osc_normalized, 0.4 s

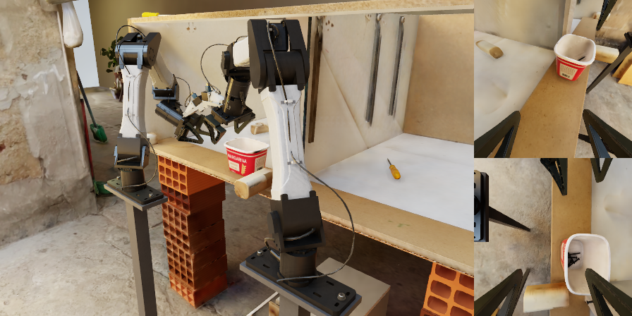R 229 139 153, 12 42 -90, 99 1 14, 91. L 297 312 99, 36 -80 -48, -91 -41 1, 91. Camera -459 -586 428, 67 67 -33, 70 -71 -1

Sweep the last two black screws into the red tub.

[0.001, 0.001, 0.008, 0.004, -0.005, 0.005, -1.00, 0.000, 0.000, 0.000, 0.000, 0.000, 0.000, -1.00]
